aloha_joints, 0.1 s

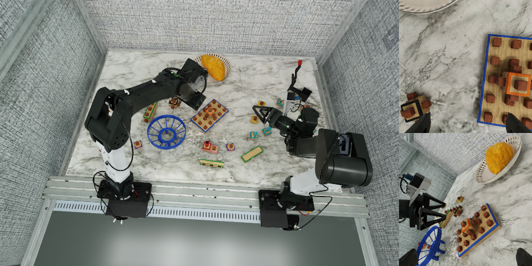R joints -7 86 16 56 -56 41, 320 -200 141, 64 76 -14, 41 -49 -77, 93. L joints -33 105 79 -37 -3 2, 376 67 111, 41 -20 -89, -56 -83 -7, 73. Camera -173 11 865, 46 3 -89, 6 -100 0
[-0.577, 1.828, 1.378, -0.644, -0.055, 0.036, 0.78, -0.121, 1.494, 0.281, 0.978, -0.971, 0.707, 1.00]

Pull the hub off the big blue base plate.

[-0.674, 2.051, 1.727, -0.997, 0.008, 0.041, 0.58, -0.029, 1.611, 0.426, 0.904, -1.339, 1.021, 1.00]
